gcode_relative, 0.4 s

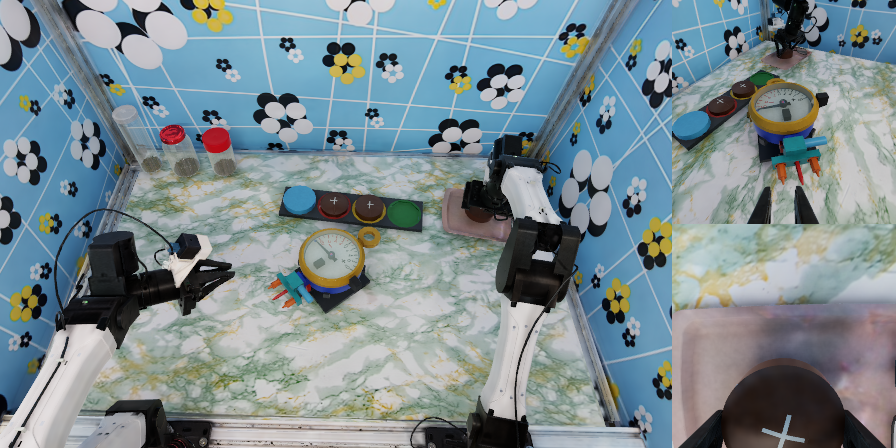R 541 -394 42, 33 -5 -94, -20 -98 -2, 74. L 254 172 215, 44 -84 -33, -89 -46 0, 15. Camera -93 -31 884, 56 1 -83, 2 -100 1

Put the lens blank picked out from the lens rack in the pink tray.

T1 G91 G1 X0.0 Y-0.2 Z-0.3 A0.0 B0.0 C0.0 S32.7
T2 G91 G1 X0.0 Y0.0 Z0.0 A0.0 B0.0 C0.0 S15.2
